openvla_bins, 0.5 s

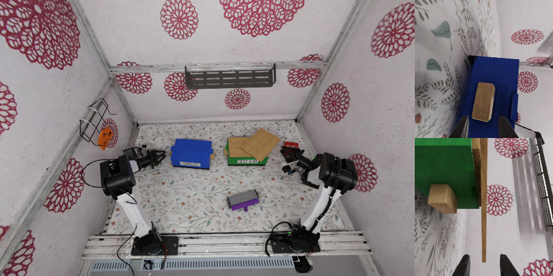R 423 65 954, -69 -54 48, -3 -64 -77, 30. L -256 96 1007, 78 -31 54, 17 -73 -66, 32. Camera 888, -3 -63 -77

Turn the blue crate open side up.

128 128 128 128 128 128 84 148 119 143 128 128 128 89
